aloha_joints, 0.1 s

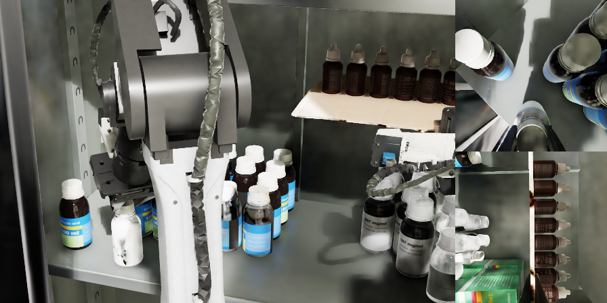R joints 2 70 30 40 -21 -89, 386 -51 248, 92 40 0, 1 -1 100, 1. L joints 32 96 66 -27 -6 -10, 345 370 99, 39 38 -84, 70 -72 0, 28. Camera -403 -21 526, 88 28 -39, 30 -95 0
[0.564, 1.681, 1.151, -0.467, -0.113, -0.170, 0.30, 0.036, 1.230, 0.528, 0.699, -0.374, -1.558, 0.01]

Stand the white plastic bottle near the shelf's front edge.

[0.563, 1.681, 1.160, -0.483, -0.117, -0.169, 0.50, 0.036, 1.230, 0.528, 0.699, -0.374, -1.558, 0.00]
